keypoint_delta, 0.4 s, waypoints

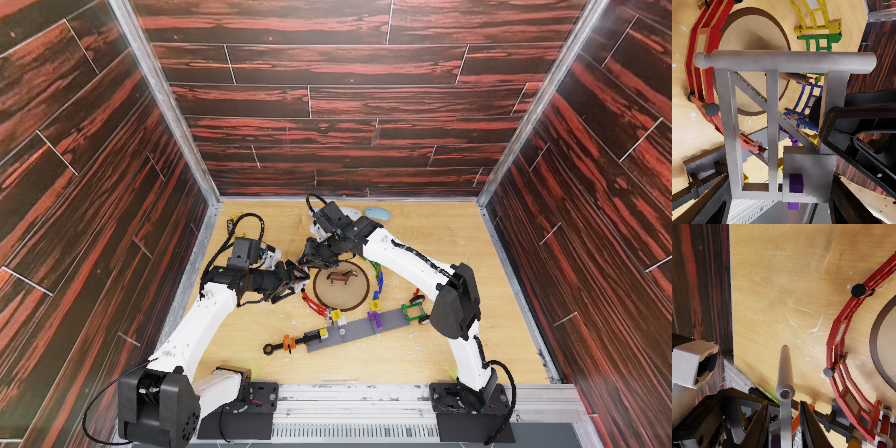R -86 709 420, -66 75 4, 75 65 12, 24. L -104 725 363, 71 65 26, 61 -76 23, 65. Camera 911, 0 78 62, 100 0 0

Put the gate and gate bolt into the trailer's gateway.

R501501499512510504487489499 L500500500492510497508490503
